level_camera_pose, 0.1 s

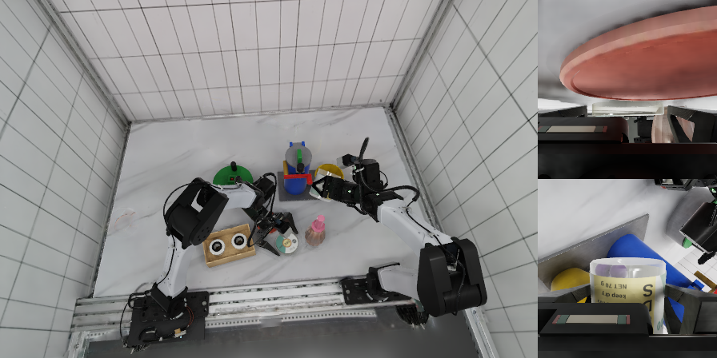R 162 822 443, -60 63 50, -76 -64 -11, 73. L 38 920 293, 67 49 -56, 65 -2 76, 95. Camera 933, -2 86 50, 100 2 0
R540705361440563550424436489073 L509730323567549444565498576095

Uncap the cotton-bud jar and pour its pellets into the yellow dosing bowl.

R540706359435565539428430498069 L508723324566551445563501577095
